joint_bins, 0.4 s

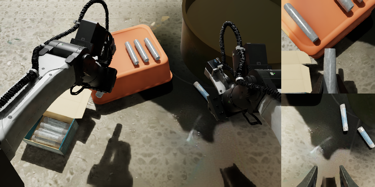R joints -1 77 64 -59 -4 -21, 291 -223 163, 33 6 -94, 35 -94 6, 38. L joints -19 95 80 -51 2 -1, 371 100 165, 37 -16 -91, -32 -95 3, 20. Camera 0 4 720, 51 -2 -86, -1 -100 1

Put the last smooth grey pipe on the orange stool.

127 123 125 123 128 126 106 124 165 177 118 101 82 0
